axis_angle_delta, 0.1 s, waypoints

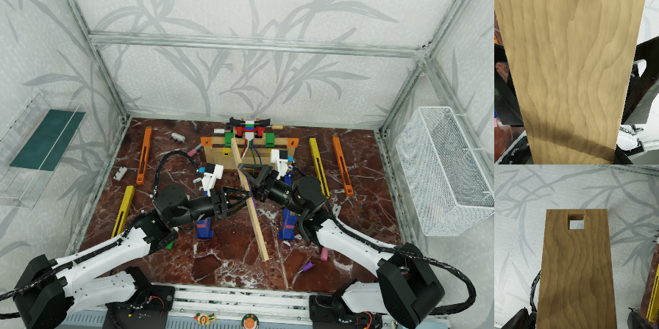R 269 12 316, 40 91 15, 20 8 -98, 75. L 202 -4 300, 32 -95 1, -22 -7 97, 55. Camera -155 -23 967, 57 3 -82, 6 -100 0

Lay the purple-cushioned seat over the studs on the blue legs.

right position: 0.8 0.6 0.2; rotation: 0.05 -0.47 -0.88 2.1; gripper: 7.4
left position: 0.0 0.0 -0.1; rotation: 1.00 -0.02 -0.02 0.4; gripper: 1.4
